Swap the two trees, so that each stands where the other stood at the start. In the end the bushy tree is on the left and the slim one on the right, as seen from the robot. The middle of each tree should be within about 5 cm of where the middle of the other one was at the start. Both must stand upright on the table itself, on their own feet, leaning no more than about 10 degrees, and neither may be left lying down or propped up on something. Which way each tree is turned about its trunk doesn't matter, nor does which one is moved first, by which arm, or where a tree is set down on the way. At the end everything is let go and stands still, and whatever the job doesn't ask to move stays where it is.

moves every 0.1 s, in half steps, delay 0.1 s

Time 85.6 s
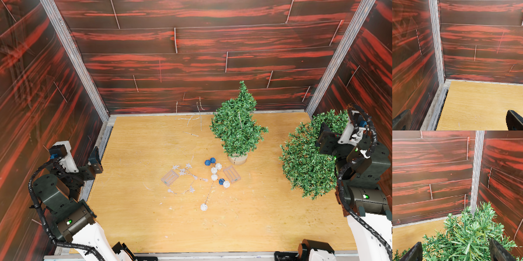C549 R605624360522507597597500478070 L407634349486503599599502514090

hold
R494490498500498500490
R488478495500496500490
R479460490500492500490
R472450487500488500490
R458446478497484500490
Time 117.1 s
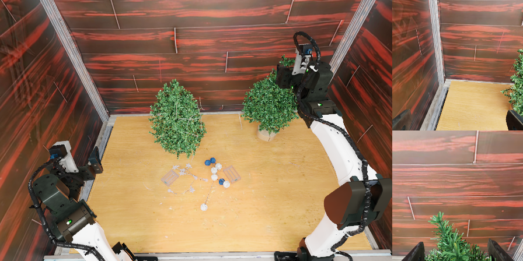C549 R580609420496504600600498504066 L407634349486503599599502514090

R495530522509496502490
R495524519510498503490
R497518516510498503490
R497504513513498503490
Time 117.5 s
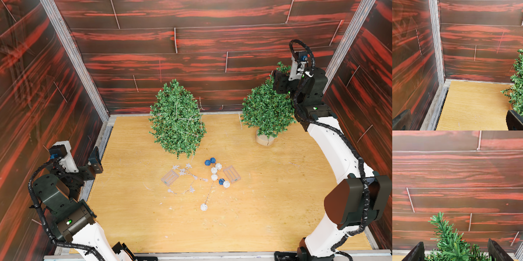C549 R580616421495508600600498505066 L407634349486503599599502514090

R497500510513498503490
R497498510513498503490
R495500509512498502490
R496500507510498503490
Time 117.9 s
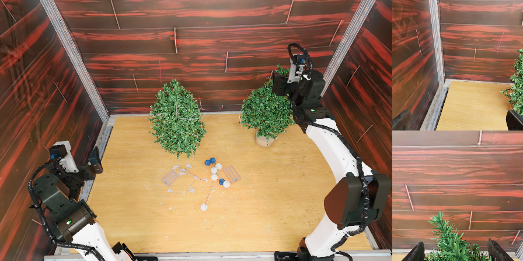C549 R580618422495507600600498505066 L407634349486503599599502514090

R496506507509498502490
R496512507506498502490
R496516507
R496516507
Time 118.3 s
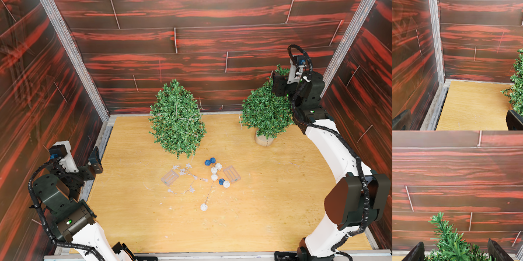C549 R580618422495505600600498505066 L407634349486503599599502514090

R496516507
R497516510
R497516510
R497516510
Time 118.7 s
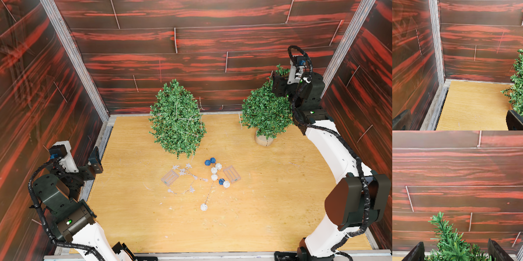C549 R580618421495505600600498505066 L407634349486503599599502514090

R497516510
R497516510
R497516510
R498516509
R498516509
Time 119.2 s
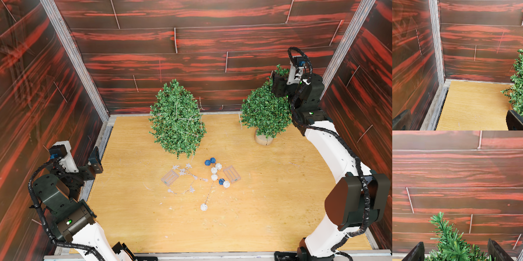C549 R579618422495502600600498505066 L407634349486503599599502514090

R498516509
R499514507
R499514507
R498516509
R499516507
R499514507
R498516509
R498514509
R498514512
R498514514493500502490
R498512514493500502490
R499512517493500502490
R497512519493500502490
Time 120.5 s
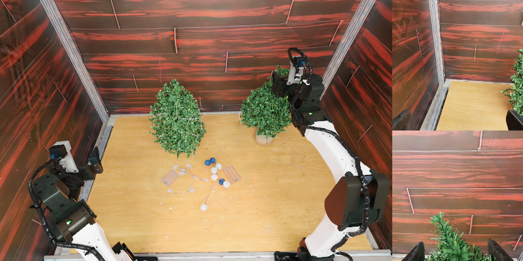C549 R579618422495502600600498505066 L407634349486503599599502514090

R499512517493500502490
R498512514493500502490
R498510514493500502490
R498512514493500502490
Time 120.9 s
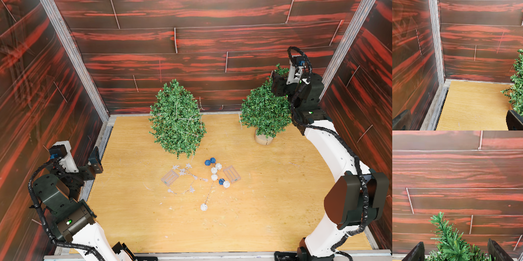C549 R579618422495503600600498505066 L407634349486503599599502514090

R498512512493500502490
R498512512
R498512512
R498512512493500502490
R498512512
R498510512
R498512512
R498512512
R498512512
R498512512496500502525
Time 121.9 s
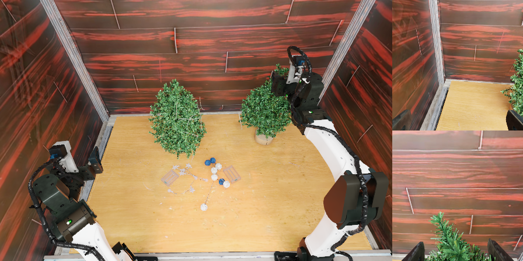C549 R579618423495503600600498505067 L407634349486503599599502514090

R498512512496500502525
R498512509496500502522
R498516509493500502500
R499518510492500501500
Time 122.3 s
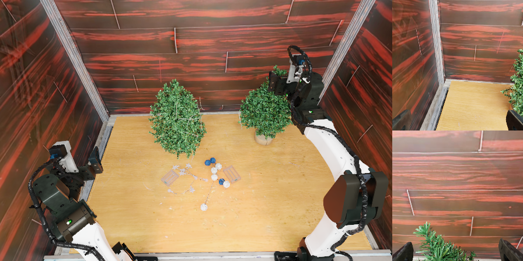C549 R579617423495501600600498505090 L407634349486503599599502514090

R499518510492500501500
R500514497492500501500
R501510483489500501500
R502502460489500501500
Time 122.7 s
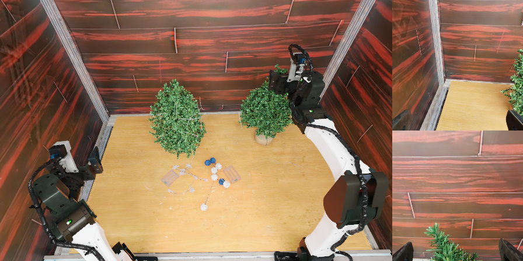C549 R579615422494501600600499506090 L407634349486503599599502514090

R504492439490500502500
R505488413490500502500
R506494406490500502500
R506510409487500503500
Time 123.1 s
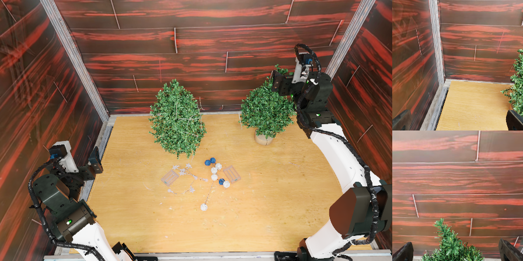C549 R580608409494498600600500506090 L407634349486503599599502514090

R503528443484500500500
R502538454482500500500
R502542460482500500500
R500546456480500502500
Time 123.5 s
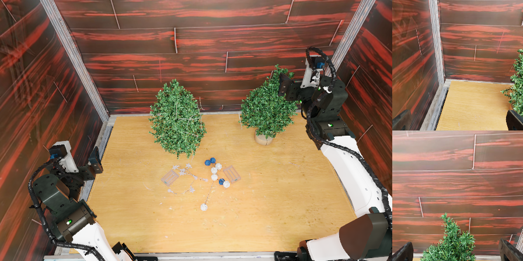C549 R581606401494498600600500506090 L407634349486503599599502514090

R502536454483500502500
R501528462486500501500
R501534477484500500500
R502542486483500499500
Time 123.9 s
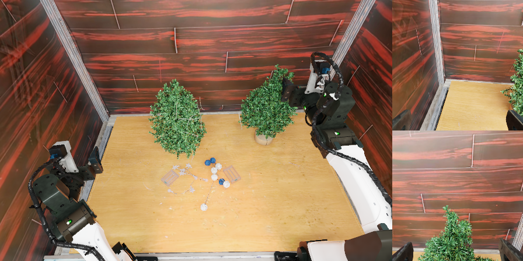C549 R581604395494497600600500506090 L407634349486503599599502514090

R500546487482500500500
R500544484482500500500
R500538479484500500500
R501534480486502501500
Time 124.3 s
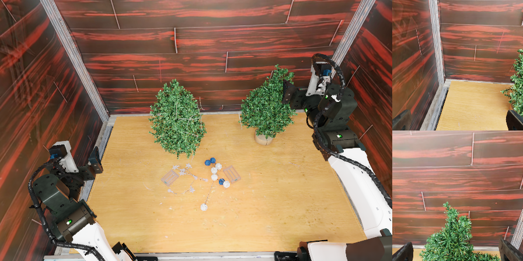C549 R581605393494499600600501506090 L407634349486503599599502514090

R501536480486502501500
R502538488484502500500
R501540496484500500500
R500542500484500500500
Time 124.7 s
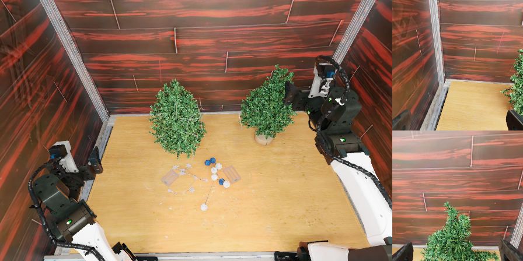C549 R582604390494498600600501506090 L407634349486503599599502514090

R500542500484500500500
R500542500484502500500
R500540500484502500500
R500540500484502500500
R500540500484500500500
R500540500484500500500
R500538500486500498500
R500538500486502498500
R500538500487502500500
R500538500487502500500
R500538500487500500500
R500532500487500500500
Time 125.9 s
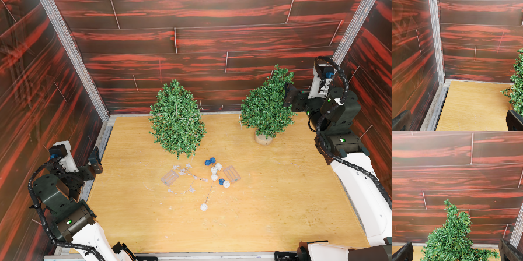C549 R582606390494500600600501506090 L407634349486503599599502514090

R500530500487500500500
R500530500487502500500
R500530500487502500500
R501530498487502500500
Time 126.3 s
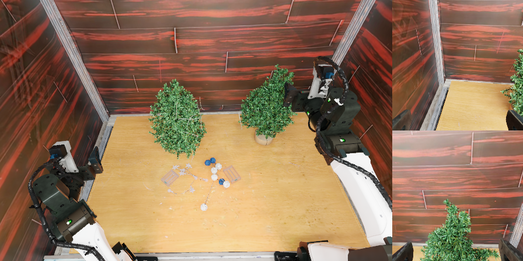C549 R582606390494500600600501506090 L407634349486503599599502514090

R500530500487500500500
R500532500487500500500
R501530498487502500500
R500530500487502500500
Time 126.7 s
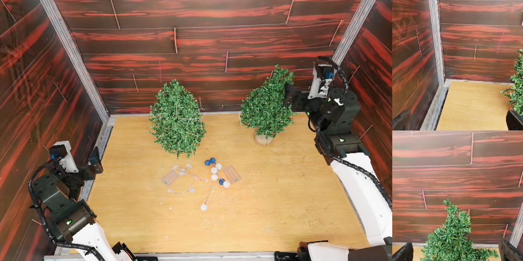C549 R582606390494500600600501506090 L407634349486503599599502514090

R501530498487502500500
R500530500487500500500
R500530500487500500500
R500530500487500500500
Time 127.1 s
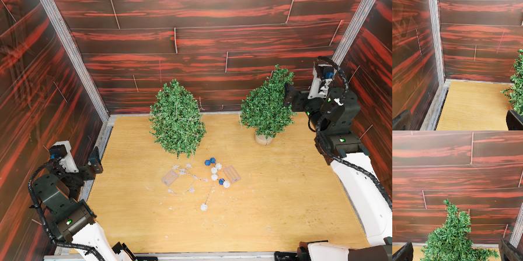C549 R582606390494500600600501506090 L407634349486503599599502514090

R500530500487502500500
R500530500487502500500
R501530498487502500500
R500530500487500500500
R500532500487500500500
R500530500487500500500
R500532500487502500500
done
